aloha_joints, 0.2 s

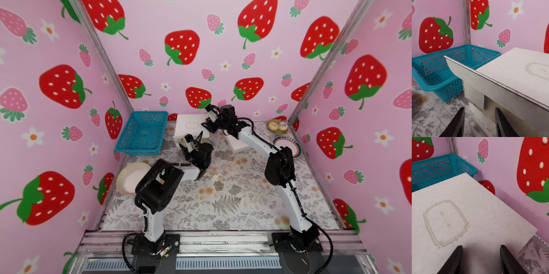R joints 30 142 131 -16 -20 -11, 566 86 188, 56 72 -42, 79 -61 1, 45. L joints -34 112 56 39 -74 -17, 438 208 154, 75 66 -9, 66 -75 0, 36. Camera -51 89 798, 64 -1 -77, -1 -100 0
[-0.597, 1.955, 0.979, 0.676, -1.300, -0.294, 0.38, 0.529, 2.472, 2.285, -0.282, -0.347, -0.190, 0.47]

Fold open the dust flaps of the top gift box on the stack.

[-0.598, 1.950, 0.981, 0.645, -1.298, -0.314, 0.39, 0.533, 2.472, 2.271, -0.293, -0.334, -0.189, 0.48]
